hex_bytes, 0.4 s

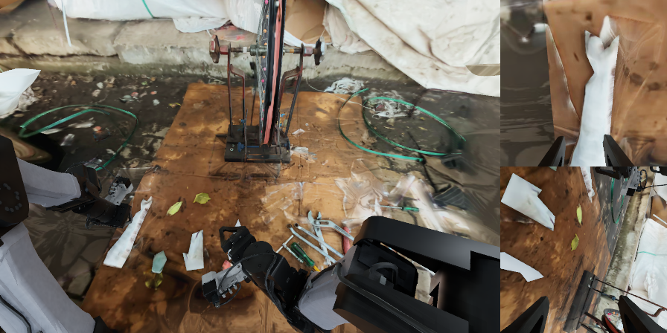R -53 540 184, -61 47 64, -33 -88 34, 71. L -411 655 293, -2 98 21, 99 4 -12, 38. Camera 711, 0 79 61, 100 0 0

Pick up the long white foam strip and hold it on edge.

7F87FD7FD7FE7FF80B3D87FC7FF7FD8067FC7F3954
